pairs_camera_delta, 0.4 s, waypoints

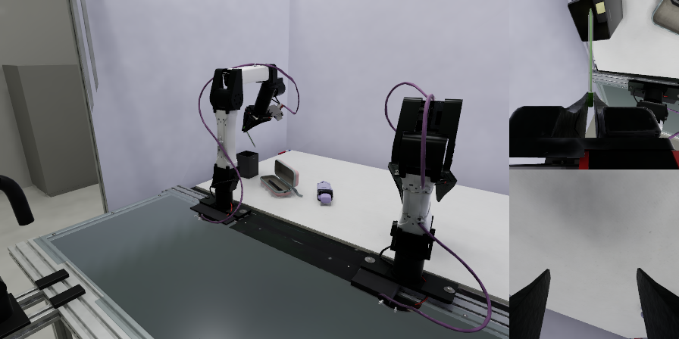R 464 80 895, 11 69 71, -99 13 2, 93. L -34 -166 1302, -31 76 57, 50 64 -58, 7. Camera 511, 0 -94 -34

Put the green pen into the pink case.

R: position x=+0 y=+0 z=+0 | L: position x=+47 y=+45 z=-29 rotation rx=+14.0 ry=-16.9 rz=-26.8 grip=-7
